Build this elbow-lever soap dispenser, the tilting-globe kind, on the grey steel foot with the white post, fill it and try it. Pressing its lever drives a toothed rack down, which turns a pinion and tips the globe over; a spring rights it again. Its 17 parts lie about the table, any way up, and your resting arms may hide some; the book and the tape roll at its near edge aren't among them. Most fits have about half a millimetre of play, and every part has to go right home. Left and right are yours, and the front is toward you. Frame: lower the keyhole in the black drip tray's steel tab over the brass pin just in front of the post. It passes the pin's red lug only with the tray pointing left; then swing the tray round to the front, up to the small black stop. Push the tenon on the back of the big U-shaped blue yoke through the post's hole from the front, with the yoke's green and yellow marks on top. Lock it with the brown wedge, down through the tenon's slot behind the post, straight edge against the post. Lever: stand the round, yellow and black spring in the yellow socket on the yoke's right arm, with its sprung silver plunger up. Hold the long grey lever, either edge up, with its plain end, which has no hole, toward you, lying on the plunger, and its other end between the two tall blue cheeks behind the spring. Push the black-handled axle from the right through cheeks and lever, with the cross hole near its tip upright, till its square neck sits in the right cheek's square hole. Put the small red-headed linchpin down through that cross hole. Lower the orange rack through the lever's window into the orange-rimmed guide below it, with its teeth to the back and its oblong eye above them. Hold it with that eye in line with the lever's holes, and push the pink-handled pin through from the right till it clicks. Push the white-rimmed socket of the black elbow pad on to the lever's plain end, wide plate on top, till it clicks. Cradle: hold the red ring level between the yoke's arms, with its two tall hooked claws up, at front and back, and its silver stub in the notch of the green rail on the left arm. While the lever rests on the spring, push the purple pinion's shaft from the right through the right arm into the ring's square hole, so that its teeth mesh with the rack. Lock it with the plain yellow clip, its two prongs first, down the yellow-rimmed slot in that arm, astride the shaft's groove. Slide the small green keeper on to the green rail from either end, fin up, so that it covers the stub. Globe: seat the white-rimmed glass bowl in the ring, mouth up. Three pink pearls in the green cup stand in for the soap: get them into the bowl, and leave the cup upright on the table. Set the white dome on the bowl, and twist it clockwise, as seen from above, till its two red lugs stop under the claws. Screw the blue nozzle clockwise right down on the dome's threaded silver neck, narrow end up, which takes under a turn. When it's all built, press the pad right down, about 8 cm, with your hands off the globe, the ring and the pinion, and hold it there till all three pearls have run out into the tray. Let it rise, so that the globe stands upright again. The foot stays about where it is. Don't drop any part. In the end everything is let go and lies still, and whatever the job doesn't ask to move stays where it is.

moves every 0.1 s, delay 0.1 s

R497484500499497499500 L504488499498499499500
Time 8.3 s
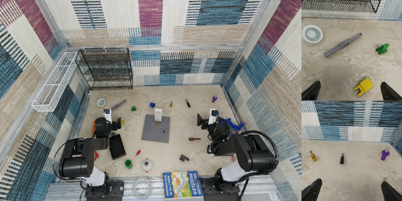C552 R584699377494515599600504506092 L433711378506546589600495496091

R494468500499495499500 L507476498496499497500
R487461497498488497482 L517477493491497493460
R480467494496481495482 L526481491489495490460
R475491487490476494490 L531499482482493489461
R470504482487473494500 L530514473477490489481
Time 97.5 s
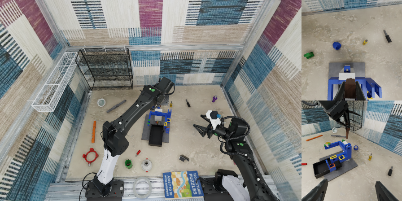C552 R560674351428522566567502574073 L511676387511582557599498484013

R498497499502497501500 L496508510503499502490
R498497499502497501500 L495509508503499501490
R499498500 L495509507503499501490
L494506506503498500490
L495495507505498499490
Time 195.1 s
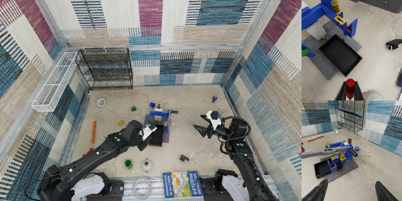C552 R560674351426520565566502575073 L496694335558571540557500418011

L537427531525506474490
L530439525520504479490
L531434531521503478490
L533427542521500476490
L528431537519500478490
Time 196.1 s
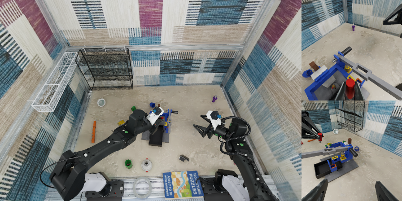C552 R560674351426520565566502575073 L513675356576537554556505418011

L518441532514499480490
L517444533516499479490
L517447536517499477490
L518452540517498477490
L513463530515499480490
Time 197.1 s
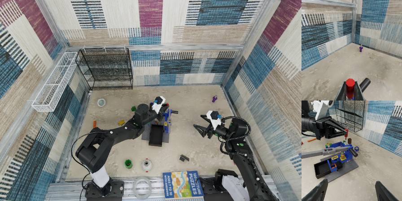C552 R560674351426520565566502575073 L522674376578511561562500421011

L501479500508501492490
L501482500508501493490
L501484499507501494490
L500485499507501494490
L500484499507501494490
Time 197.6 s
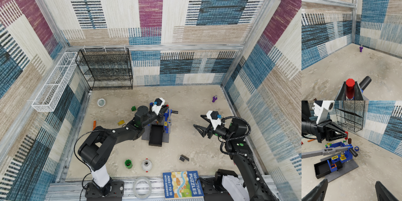C552 R560674351426520565566502575073 L522677376578509561562500421011

L501482500507501494490
L501479501507501494490
L501477501507501494490
L501476500507501494490
L501477500507501494490
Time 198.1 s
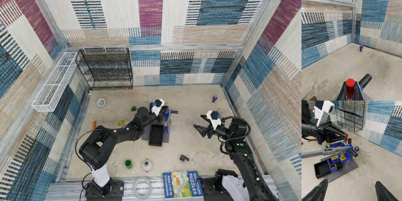C552 R560674351426520565566502575073 L522678376578508561562500421011

L501477500506501494490
L501480500505501495490
L501484500504501496490
L501488500503500497490
L501490501
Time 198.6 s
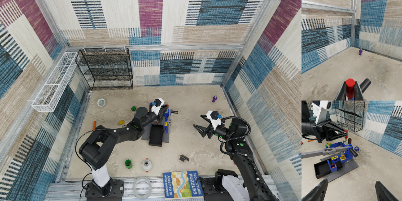C552 R560674351426520565566502575073 L522675376579503561561501421011

L500493501
L500495501
L500495501
L500496501
L500496501
L500496501
L500496501
L500498500
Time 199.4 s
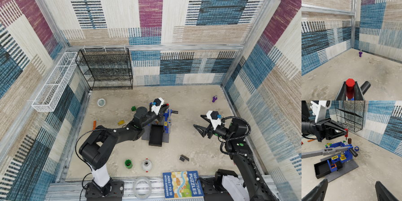C552 R560674351426520565566502575073 L522673376579501561561501421011

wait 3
L500504500499500501490
L500508501
L501511502498500502490
L501514502497500503490
L501516503497499503490
L501519503496499503490
L501522504496499504490
L501524504495500504490
L501524503495500504490
L501522503496500504490
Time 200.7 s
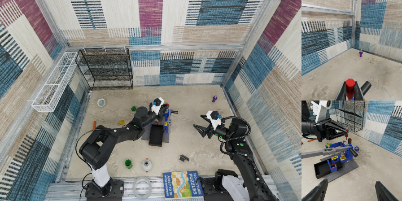C552 R560674351426520565566502575073 L522674377579502561561501421011

L501520503496500503490
L501519503496500503490
L500519503496499503490
L500518503497499503490
L500516502497500503490
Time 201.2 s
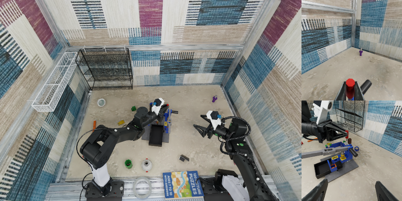C552 R560674351426520565566502575073 L523676377579503561561500421011

L500511501
L499505500
hold
hold
hold
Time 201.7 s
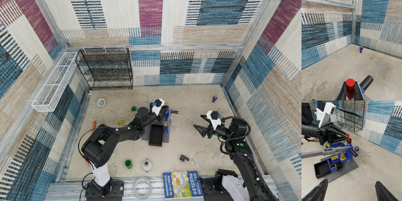C552 R560674351426520565566502575073 L522679377579507561561500421011

hold
L500502499
L501503499
L502505498
L502507497
L502508497
L502508497
L502508496
L502508496
L502509496
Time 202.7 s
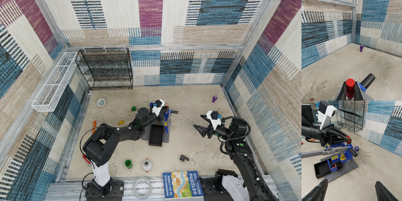C552 R560674351426520565566502575073 L523681378579507561561500421011

L501511496
L500500500
hold
hold
hold
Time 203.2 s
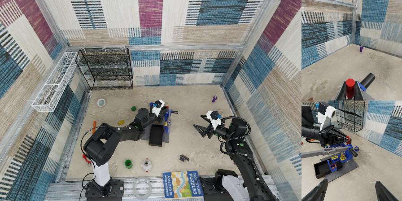C552 R560674351426520565566502575073 L523682378579506561561500421011

L500497500
L500496500
L500495501
L500495501
L500495500
L500495500
L500496500
L500496500502500499525
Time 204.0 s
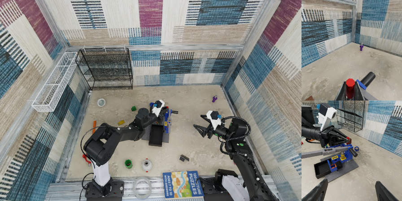C552 R560674351426520565566502575073 L523682378579508561561500421011

L500496500502500499525
L500496500502500499519
L500496500
L500497500
L500497500
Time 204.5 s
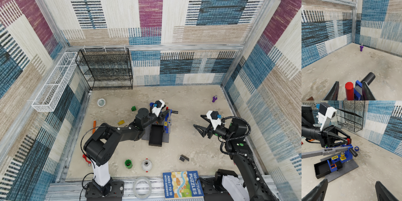C552 R560674351426520565566502575073 L523682378579507561561500421034

hold
hold
L493501495
L487501489499500500500
L480502484
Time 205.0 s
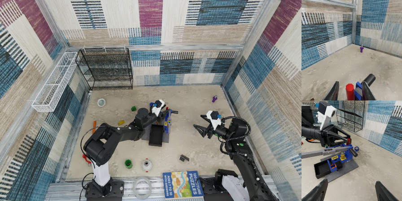C552 R560674351426520565566502575073 L521681378578505562562501422034

L477503478
L472497486495498503510
L466492493491495506510
L469493498490494507506
L466504501486492509500
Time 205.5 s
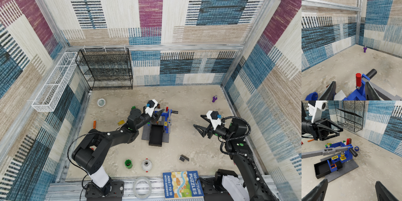C552 R560674351426520565566502575073 L511674375575505566566501425044

L465518506481490512500
L468524508481491512500
L466523512481490511500
L466525515481490511500
L470526514483491510500
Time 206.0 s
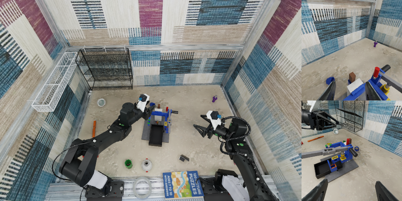C552 R560674351426520565566502575073 L496673380564523573576497435044

L468527514482490510500
L467530514481490510500
L469530513482490509500
L467534514481490509500
L466540513479490510500
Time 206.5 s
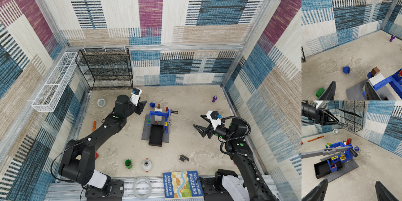C552 R560674351426520565566502575073 L484674388552535578584496446044

L467541511479491509500
L464540510479490509500
L463539507478490508500
L465538506479491508500
L462539504478491507500
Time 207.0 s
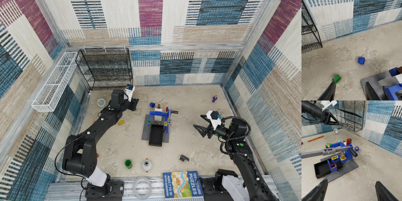C552 R560674351426520565566502575073 L470681395537552577591495459044

L461540501478491507500
L463539499478491507500
L462539496478491506500
L461539494477491506500
L462539493477491505500
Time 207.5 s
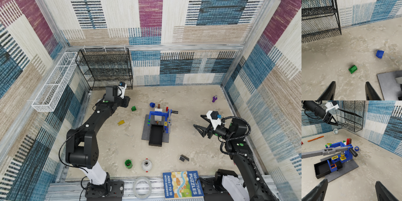C552 R560674351426520565566502575073 L455687400524566571596495472044

L461539490476491505500
L461540487476491505500
L463539484476492504500
L461539481476492503500
L461539478475491503500
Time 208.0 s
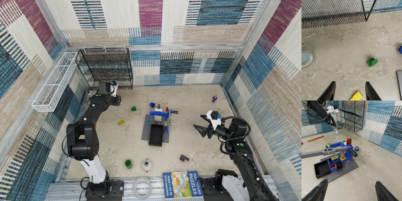C552 R560674351426520565566502575073 L438693402512579561599497485044

L463537477475492502500
L464536474475492502500
L463536471474492501500
L466535469474492501500
L466535466473492500500
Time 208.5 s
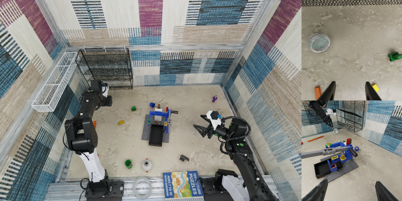C552 R560674351426520565566502575073 L420700399502589545600498499044

L467535462473492499500
L470534460473493498500
L469534457473492498500
L472533456472493497500
L481529460476495497500
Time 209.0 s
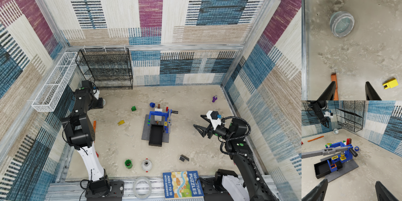C552 R560674351426520565566502575073 L404706393498596528599499511044

L486527461477495496500
L490525461478496496500
L495522466480497496500
L495523467481497496500
L497524468482497495500
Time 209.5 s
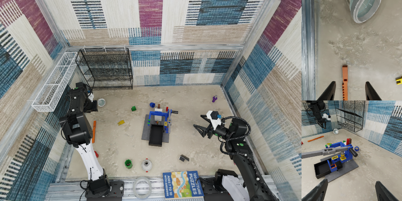C552 R560674351426520565566502575073 L397709388497598517599500516044

L498524469483497495500
L500522472484498496500
L504522474486499496500
L507522477487500496500
L508524478487500496500
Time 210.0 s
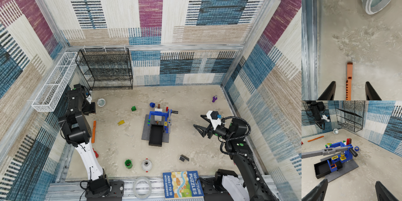C552 R560674351426520565566502575073 L394711385497599512598500518044

L508527478487500496500
L508530477487500496500
L508530477487499496500
L509528476487499496500
L508524477487499496500
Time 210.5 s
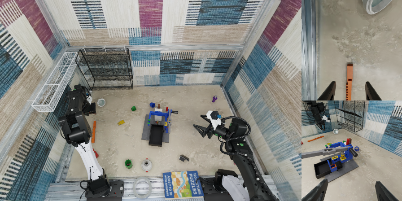C552 R560674351426520565566502575073 L394713385497599512598501518044

L509523476487499496500
L509523476487499496500
L509523476487499496500
L508520478488500496500
L507513483491500497500
